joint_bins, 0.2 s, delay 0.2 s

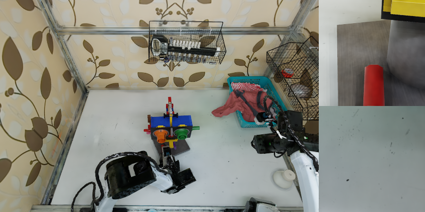R joints -11 60 66 -69 -8 -16, 237 -329 213, 46 6 -89, 12 -99 0, 31. L joints -69 116 49 -4 -68 -69, 269 44 29, 92 20 -34, 22 -98 0, 28. Camera -120 54 893, 63 2 -78, 1 -100 -2

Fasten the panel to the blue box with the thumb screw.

128 128 128 128 128 128 88 128 128 128 128 128 128 0
